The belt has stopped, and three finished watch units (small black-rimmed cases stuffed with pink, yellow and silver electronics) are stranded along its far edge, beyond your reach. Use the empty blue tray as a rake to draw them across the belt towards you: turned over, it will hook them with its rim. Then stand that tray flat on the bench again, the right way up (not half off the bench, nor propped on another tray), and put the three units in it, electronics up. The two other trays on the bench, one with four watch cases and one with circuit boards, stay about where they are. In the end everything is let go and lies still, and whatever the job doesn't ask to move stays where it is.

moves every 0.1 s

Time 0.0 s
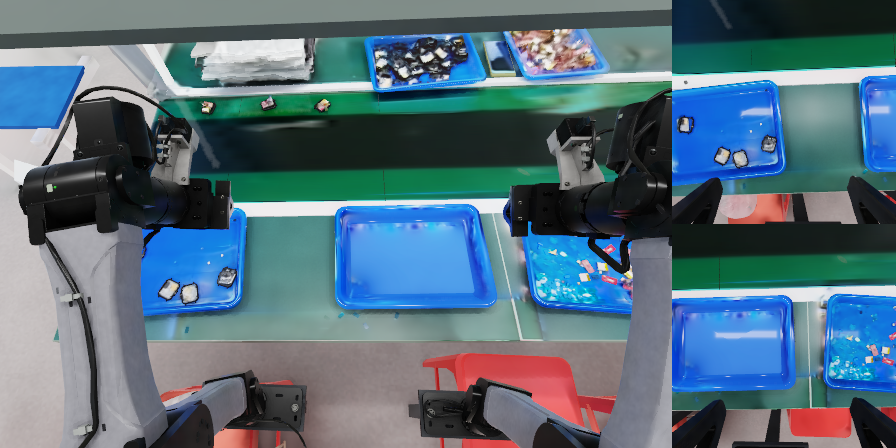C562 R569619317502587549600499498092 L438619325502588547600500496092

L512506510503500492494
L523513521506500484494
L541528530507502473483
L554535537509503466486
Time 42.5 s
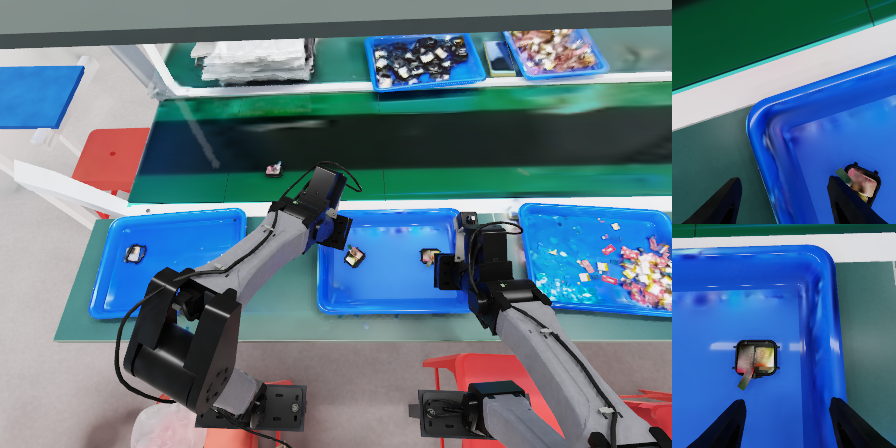C562 R555677320502582557600500496062 L483676345509591541596504472065

R553445496506509500500 L457479563499485498508
R554449498507507499500 L455478563500485498506
R546456500508507499500 L452476565502484497507
R539461502509507498500 L451476566504483497505
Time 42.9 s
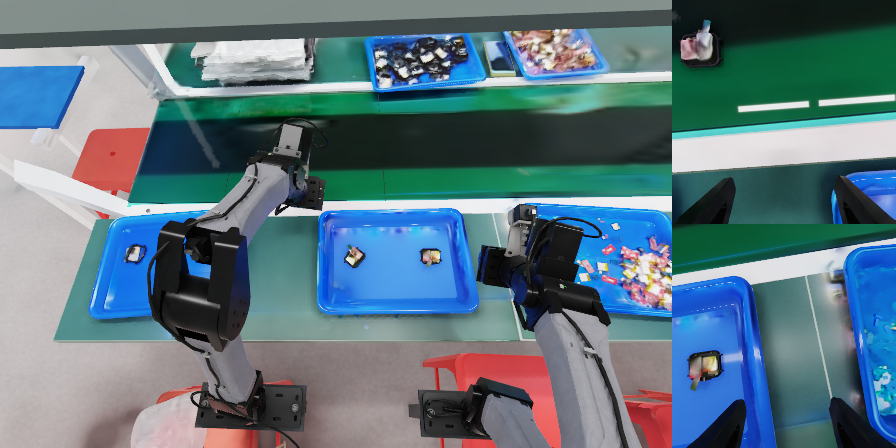C562 R573667317510581558598501482062 L466676366499593538600504492074

R521468504508504498500 L450477566505484497500
R510472506507501498500 L449479565506484497500
R503473507507500497500 L458478557508487497500
R503474508508500497500 L467477547510490498500
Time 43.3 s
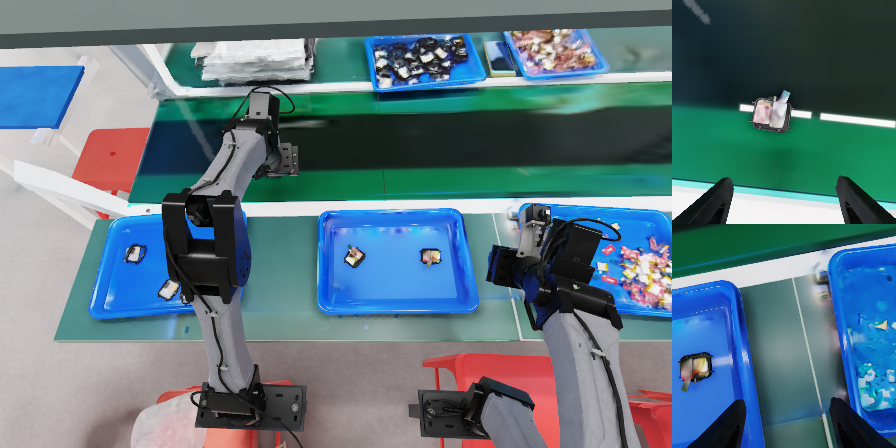C562 R576666316511580558598501481062 L450676385494592539600503509076

R503474508508501497500 L483477528508495498500
R504474508508501497500 L495476519508498498500
R503477507507501498500 L500476512507500498500
R503485504504501498500 L500477512507500499500
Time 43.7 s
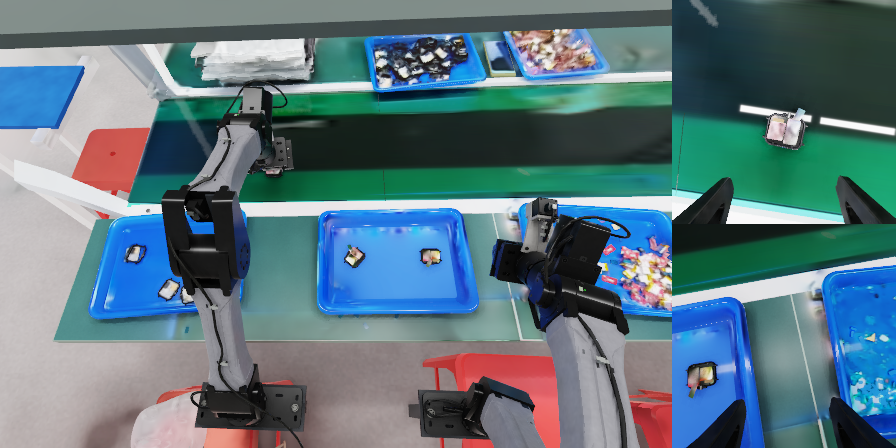C562 R576660318512576563598500481062 L447676388493591540599503512076

R501495501 L500477512507500499500
L500477512507500499500
L500478511506500499500
R502501500 L500483508505500499500
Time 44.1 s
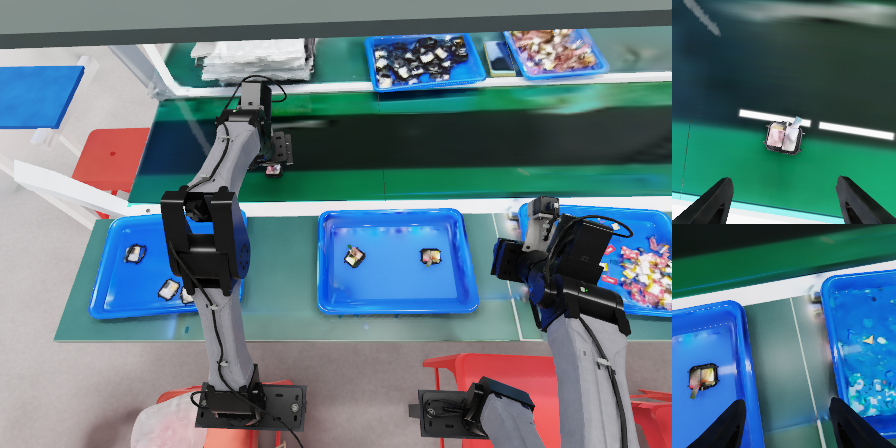C562 R576660318513576564598500481062 L448673390493590543599502512076

R502500500 L500489504503500499500
L500495501
L500495500
L500495500
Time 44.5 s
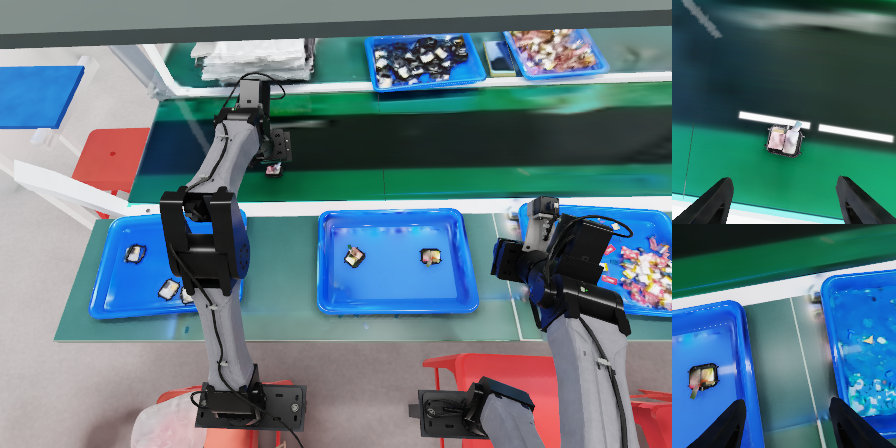C562 R576660318513576564598500481062 L447672391493589544599502512076

L501495500
L501496500
L501496500
L501496500
L501496500
L501496500
L501496500
L500496500
L500496500
L500498500
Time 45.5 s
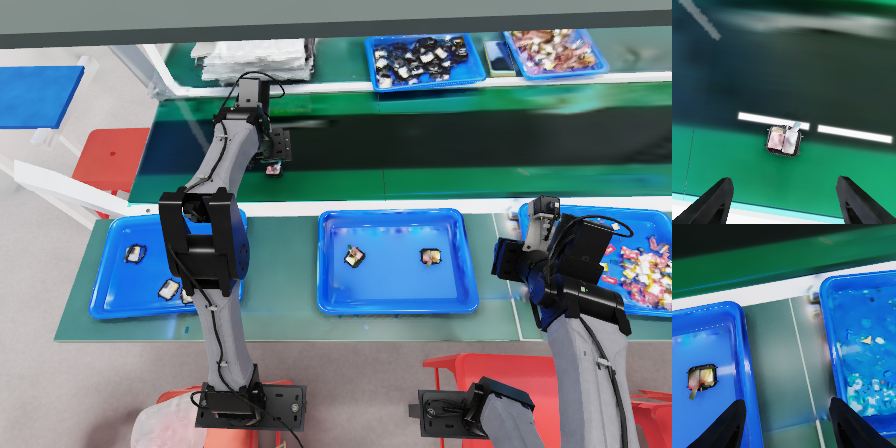C562 R577659318513576564598499481062 L447671391493589545599501512076

hold
hold
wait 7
L501510510503507500500
L503517520506515501500
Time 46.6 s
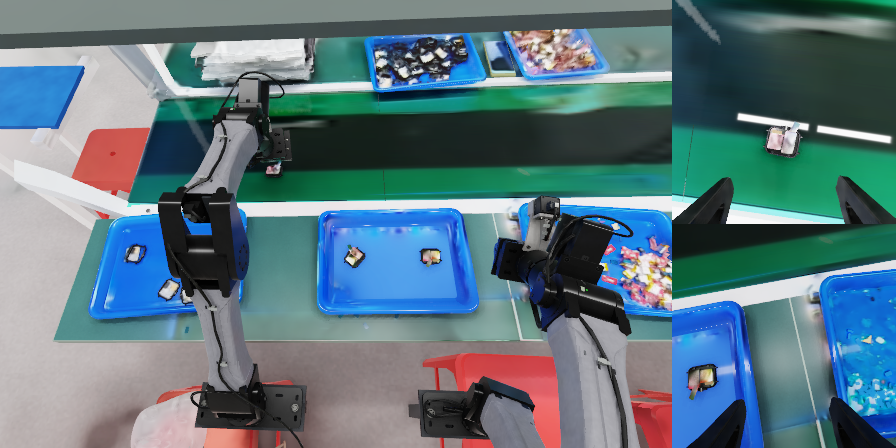C562 R577660318513576563598499480062 L448671391495589546599501510076

L499534522505519501500
L495549521503520502500
L495558513499515502500
L498563506496510501500
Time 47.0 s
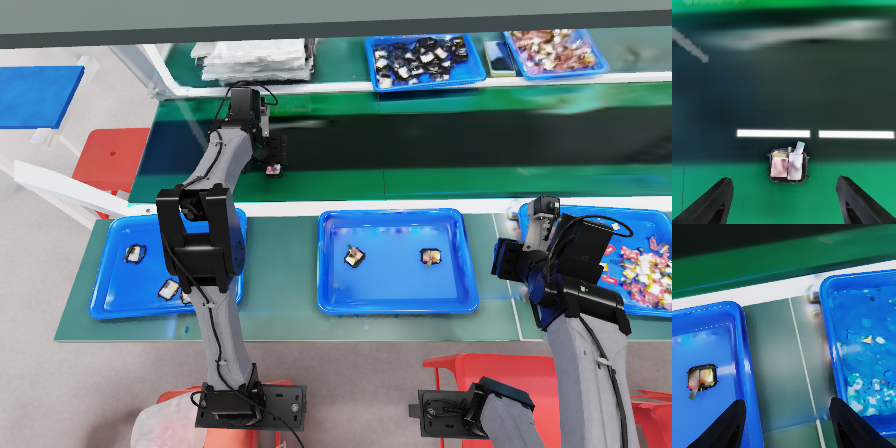C562 R577660318513576563598499480062 L445678396501586550600501497076

L502555502495507501500
L504544503497505501500
L503539502497504501500
L503542498495503500500
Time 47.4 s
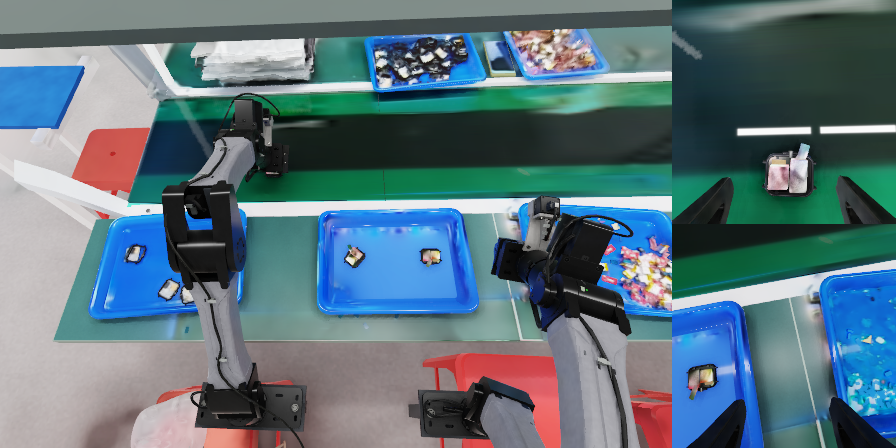C562 R577660318513576563598499480062 L446685396502587550600501494076

L503540497495503500500
L503536497495503500500
L503530498495503500500
L502527500496503500500
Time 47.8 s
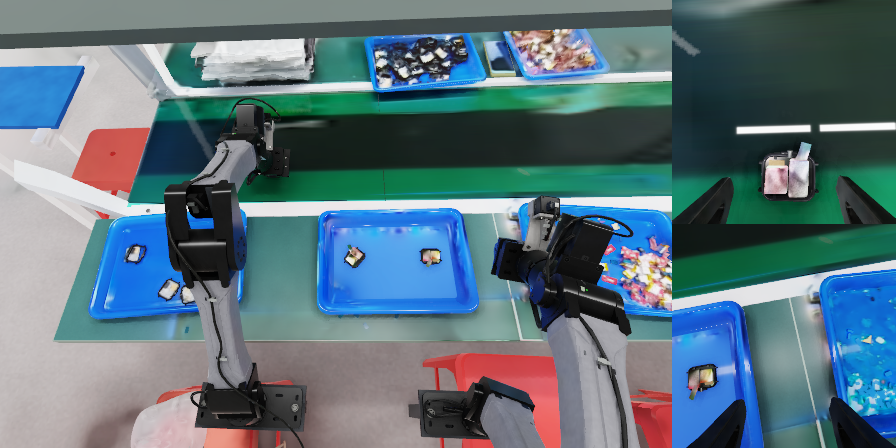C562 R577660318513576563598499480062 L446688395502587548600501494076

L502527500496502500500
L502526500496502501500
L502523500497502501500
L501512501
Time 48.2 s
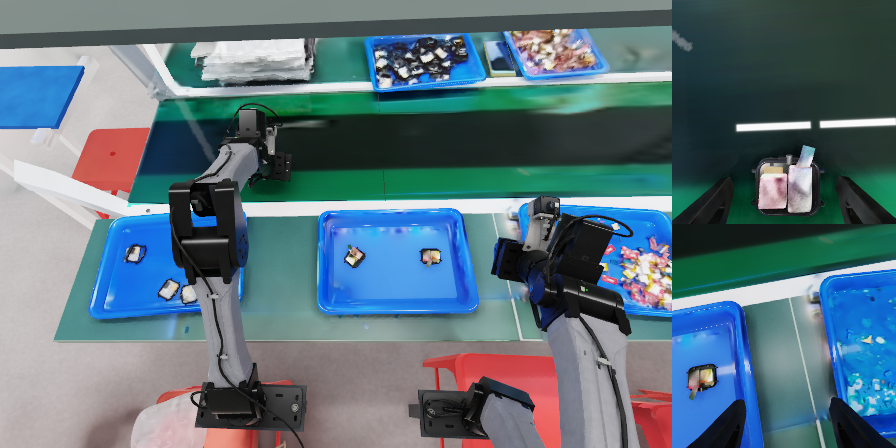C562 R577660318513576563598499480062 L446692395503589546600501493076

L501507500499501500460
L501507499498501500460
L501508497497500500463
L501507496497500500477
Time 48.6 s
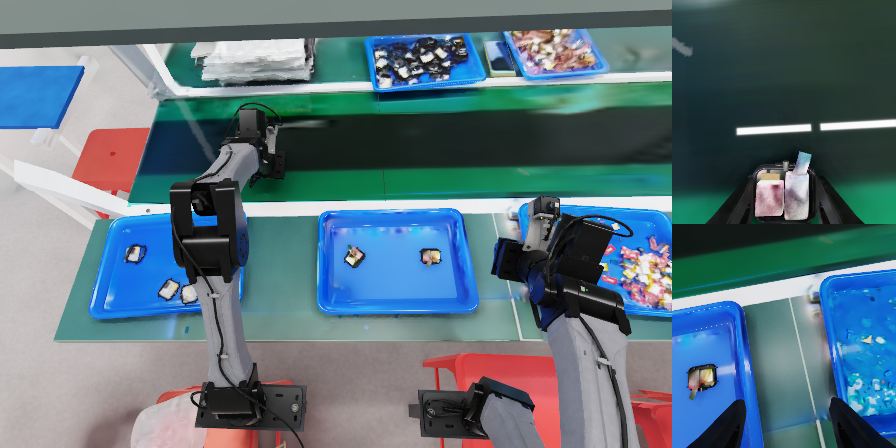C562 R577660318513576563598499480062 L446692396503588548600501491044

L500507495497500500477
L501507494497500500477
L501497486493500500490
L501488478489500500490
L501466476490500500490
L501445477493500500490
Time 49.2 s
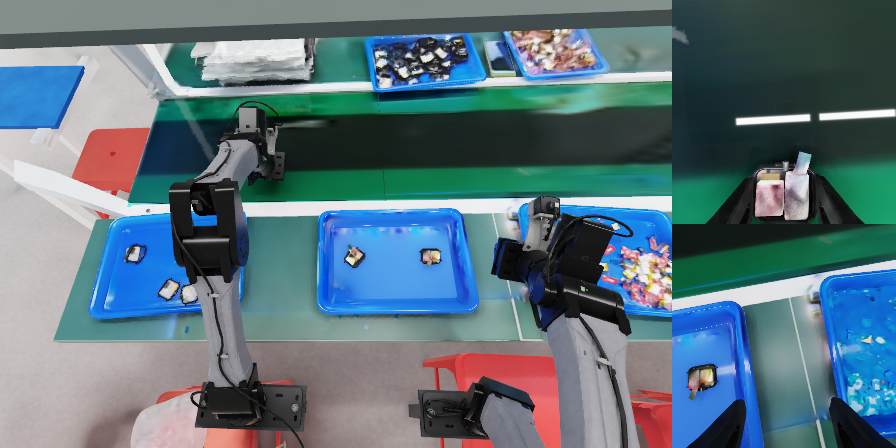C562 R577660318513576563598499480062 L446692392503592540600500491044

L500430489501499500490
L499415502509499501490
L499420507512499501490
L499429507513499501490
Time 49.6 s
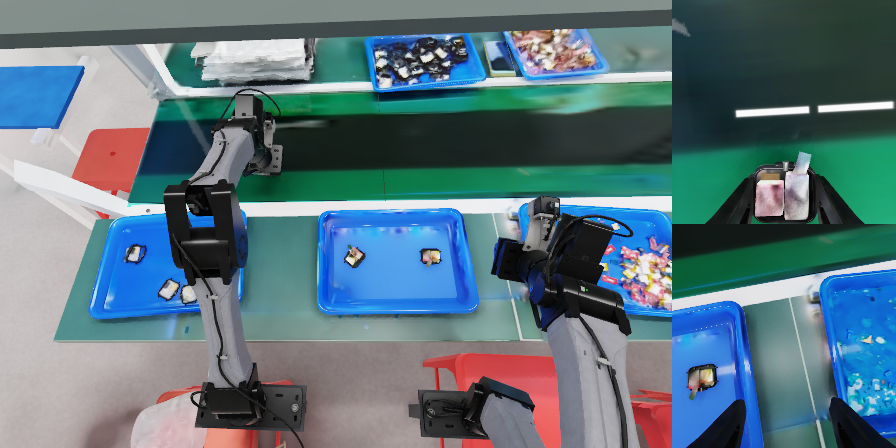C562 R577660318513576563598499480062 L446684391503593537600500491044

L499443504511500501490
L499453502509500501490
L499455502508499500490
L499455502508499500490
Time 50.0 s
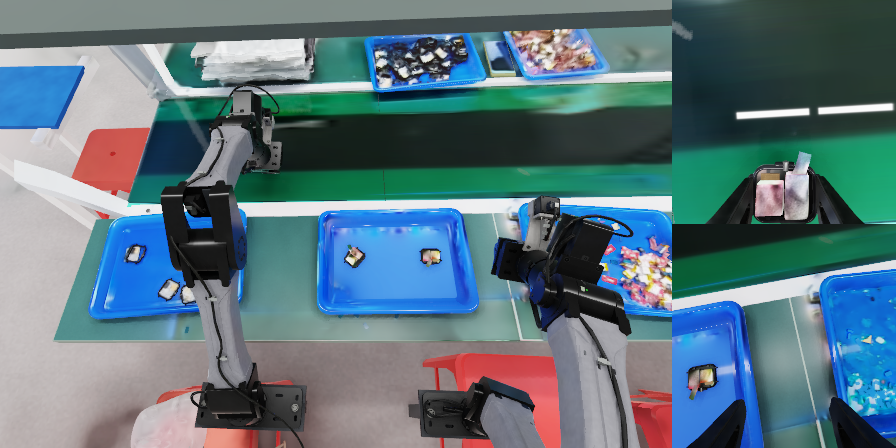C562 R577660318513576563598499480062 L446681391503592538600500491044

L499456504509499500490
L499460505509499500490
L499469505507499500490
L499483504504499500490
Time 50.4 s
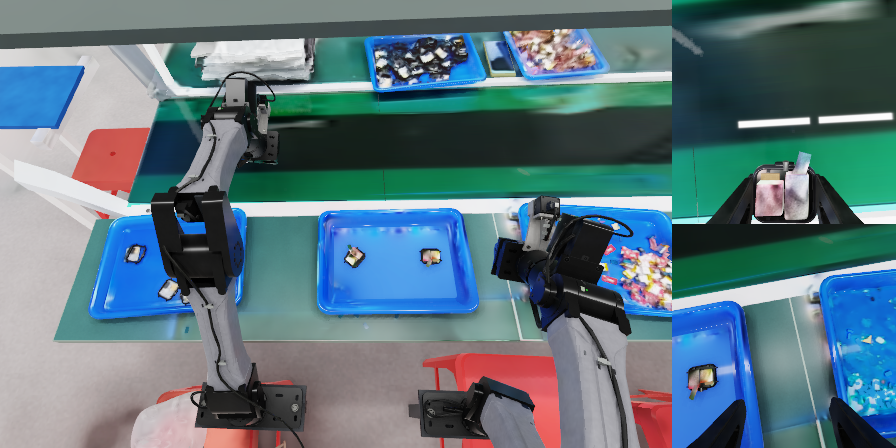C562 R577660318513576563598499480062 L446670392503589545600501491044

L499498502
L499507499
L499508498
L499507498
L499507499
L499507499
L500507499
L499507499
L499507499
L499507499
L508504495501500500490
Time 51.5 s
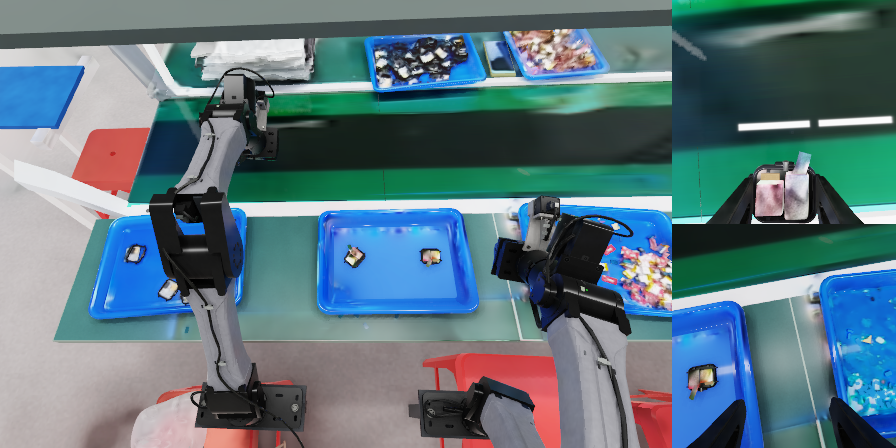C562 R577660318513576563598499480062 L446669392503589546600501492044

L517502492503500500490
L537499478504502500490
L553482472508504500490
L569468467511507500490
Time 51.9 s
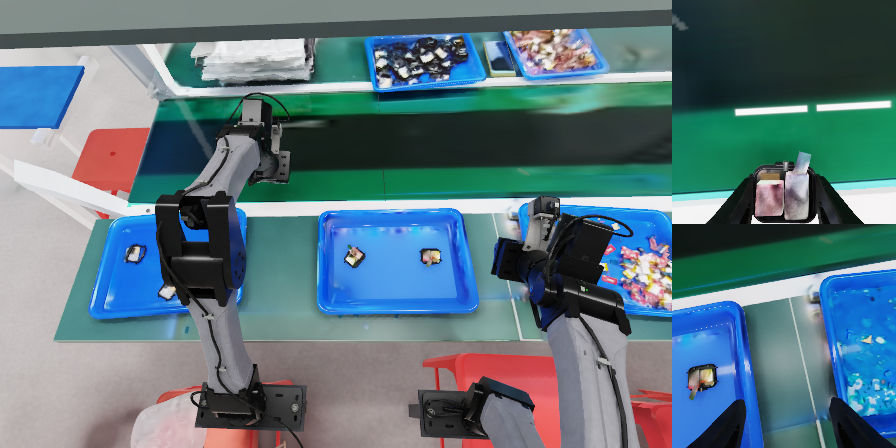C562 R577660318513576563598499480062 L455678379504592538599500490044

L573465466512509499490
L570472463510510499490
L566482459507510499490
L566487458506512499490
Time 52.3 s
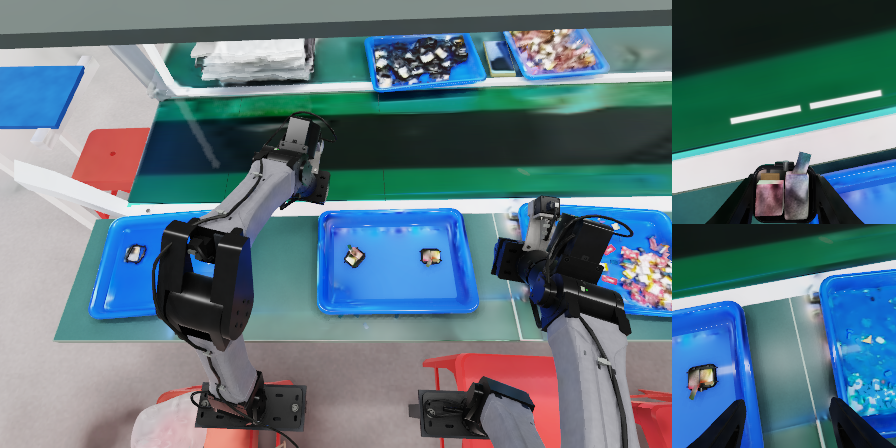C562 R577660318513576563598499480062 L478673363510591539597500476044

L567487457506513499490
L568485457507516498490
L569485457508518498490
L570487458508519497490
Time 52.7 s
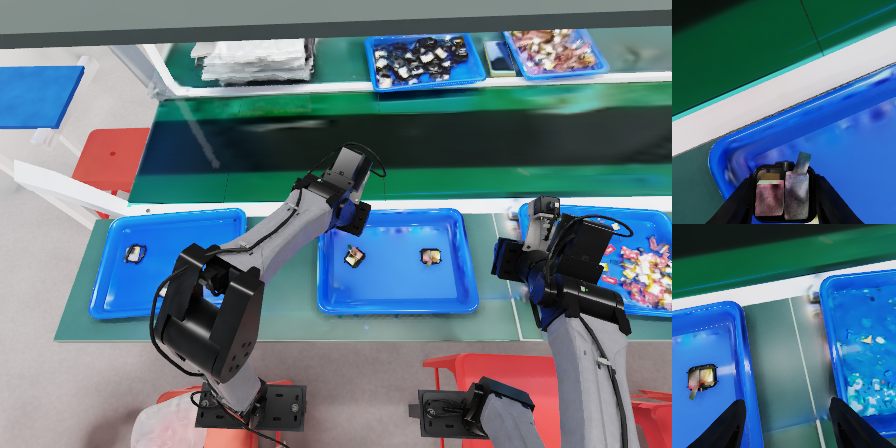C562 R577660318513576563598499480062 L500673346517591537591500458044

L571489459508520496490
L567502468510516494490
L564513476511512492490
L541524488509506494490
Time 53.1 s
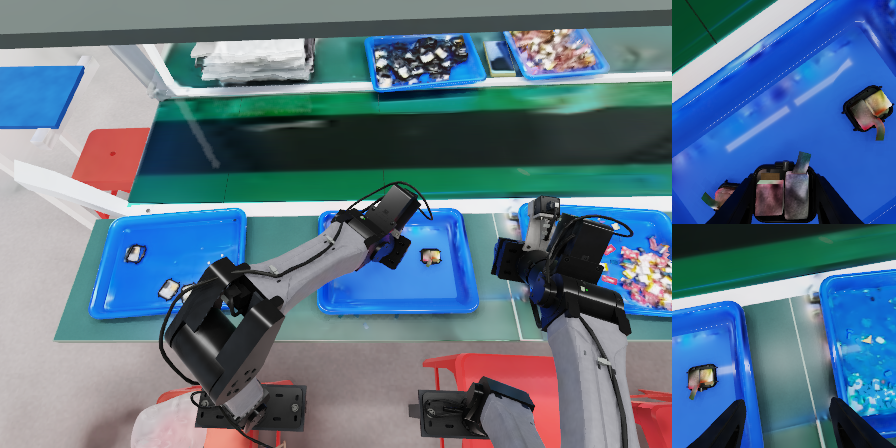C562 R577660318513576563598499480062 L520677331527590535580499441044

L523530498507502496490
L509531505504499498490
L503528506503499499490
L503521504503500499490
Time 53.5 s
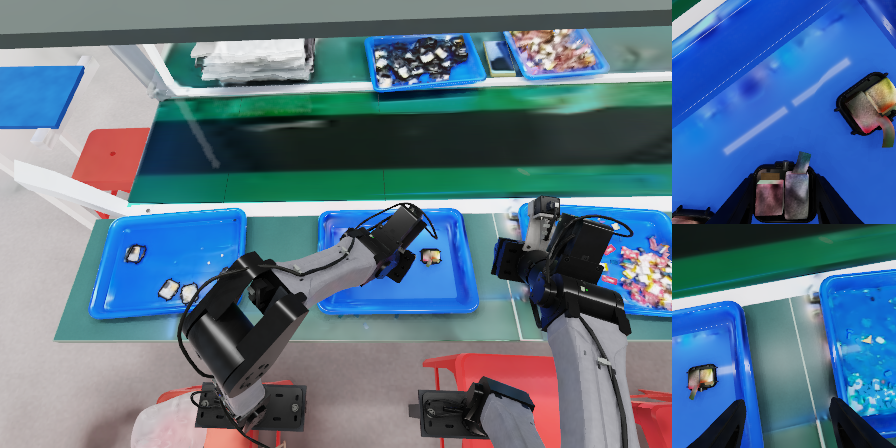C562 R577660318513576563598499480062 L522687329527590535580499440044

L502518503502500500490
L502514503
L502510503
L502507502
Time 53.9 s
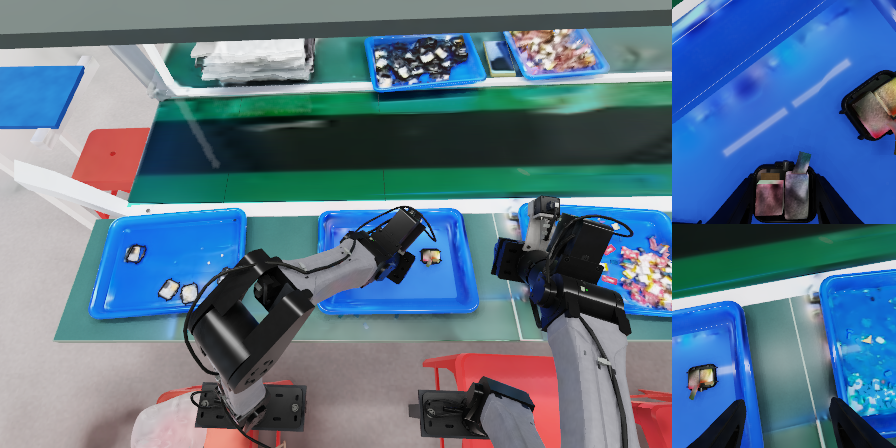C562 R577660318513576563598499480062 L522689330528589536580499440044

L501508501
L501508501501500501520
L501508501501500501520
L500507500501500501516
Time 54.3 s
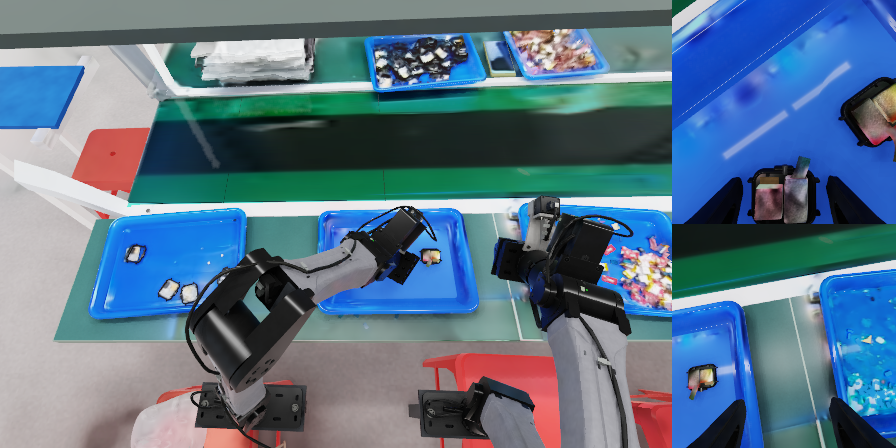C562 R577660318513576563598499480062 L523689330528588537580499440062

L498507498
L497507497
L497507496
L488498488494500506500
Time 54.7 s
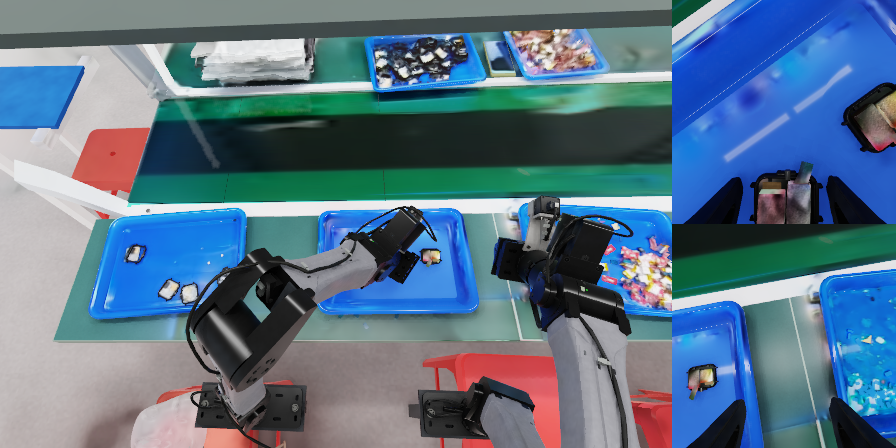C562 R577660318513576563598499480062 L523689331529588539580500440062

L480489479490500510500
L477460478491500508500
L476432478494501505500
L478422483500501499500
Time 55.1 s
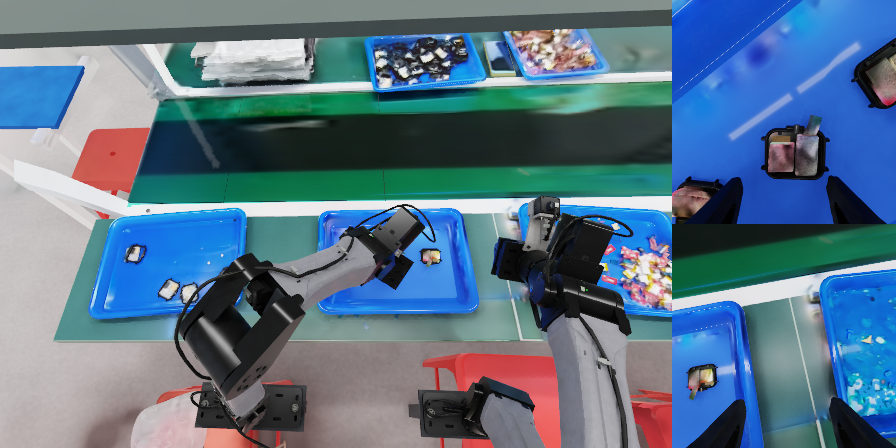C562 R577660318513576563598499480062 L517684326520593531581503441062

L487418493507501492500
L492440497507502492500
L495461499505502495500
L499475499503502497500
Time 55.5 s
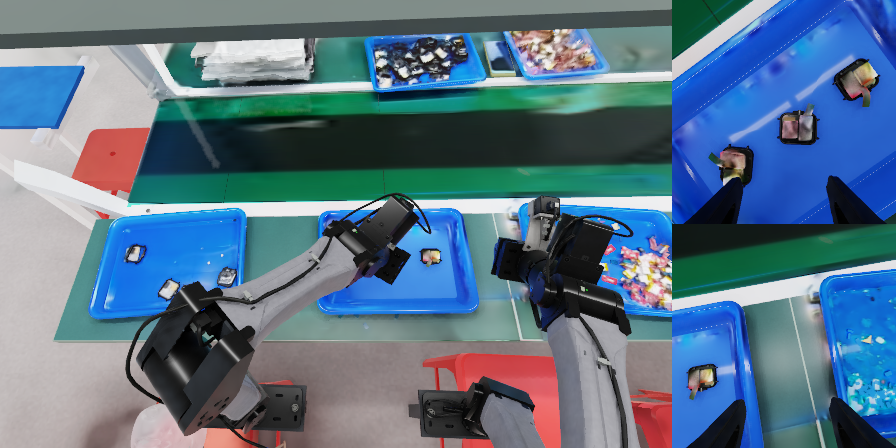C562 R577660318513576563598499480062 L514672325523591535581502442062

L500477500503502497500
L501476501503502496500
L502476501503502496500
L502477502503502496500
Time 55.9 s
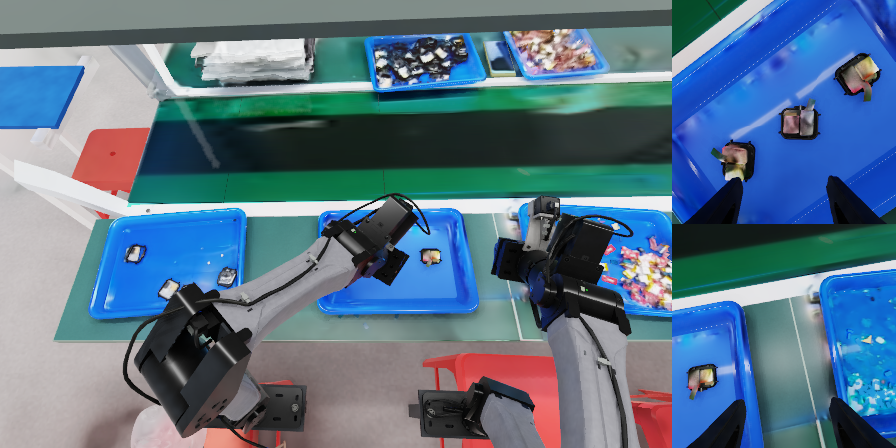C562 R577660318513576563598499480062 L513671324523591535581502441062

L503479503503502496500
L504485503503501497500
L503493502
hold
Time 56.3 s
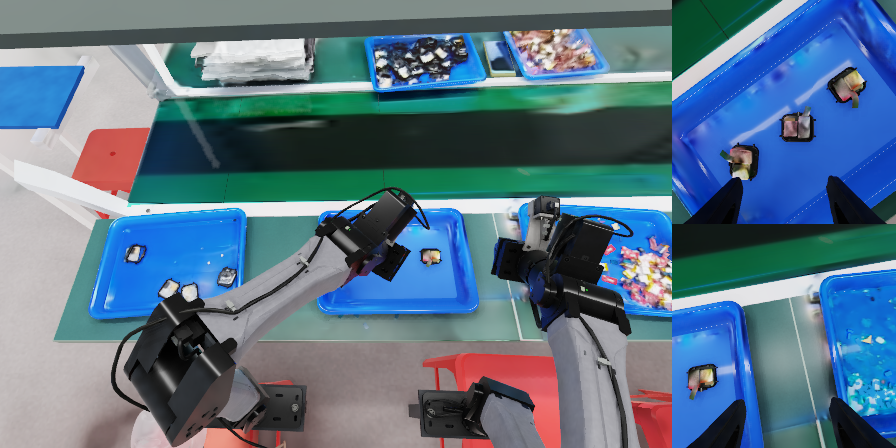C562 R577660318513576563598499480062 L514666325526589537580501440062

hold
hold
hold
hold
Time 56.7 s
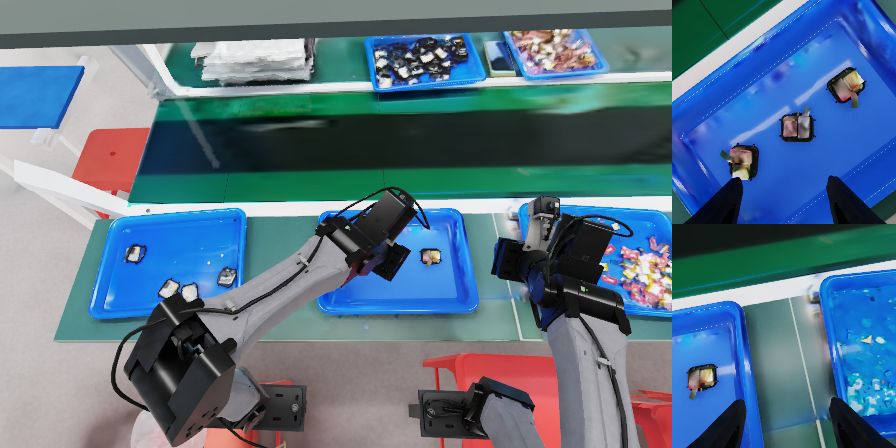C562 R577660318513576563598499480062 L514666325526589537580501440062

hold
hold
hold
hold
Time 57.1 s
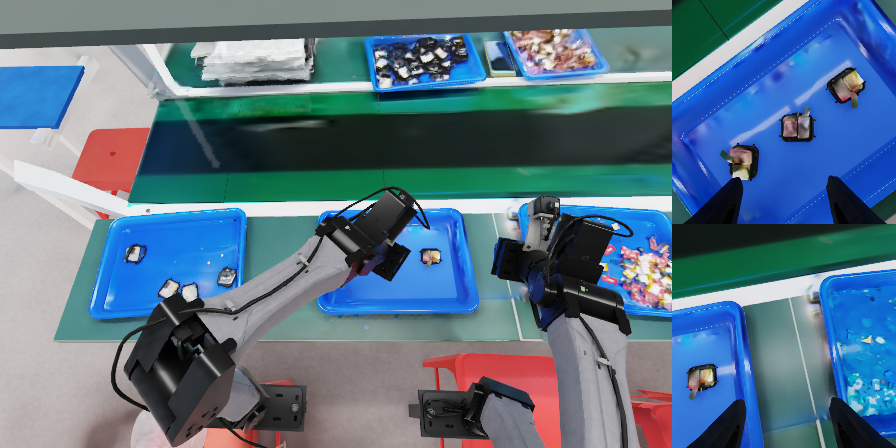C562 R577660318513576563598499480062 L514666325526589537580501440062

hold
hold
hold
hold
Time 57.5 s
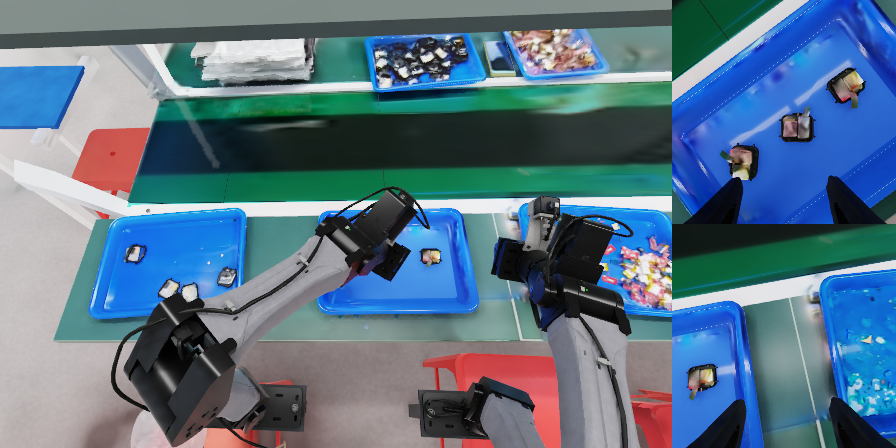C562 R577660318513576563598499480062 L514666325526589537580501440062

done
